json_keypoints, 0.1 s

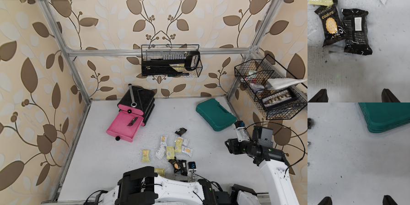R 235 -339 180, 64 5 -76, 8 -100 0, 55. L 83 -103 78, 56 -1 -83, -1 -100 1, 60. Camera -127 76 870, 69 -2 -72, -4 -100 0
{"right": {"points": [157.4, -345.5, 271.9, 231.6, -301.8, 180.3, 237.7, -376.4, 180.2]}, "left": {"points": [15.3, -101.7, 176.7, 82.6, -143.2, 77.8, 83.2, -62.8, 77.2]}}

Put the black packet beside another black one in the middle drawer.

{"right": {"points": [157.5, -345.4, 272.0, 231.6, -301.3, 180.5, 237.9, -376.4, 180.4]}, "left": {"points": [15.4, -101.4, 175.7, 83.9, -141.5, 77.0, 84.2, -60.8, 77.5]}}
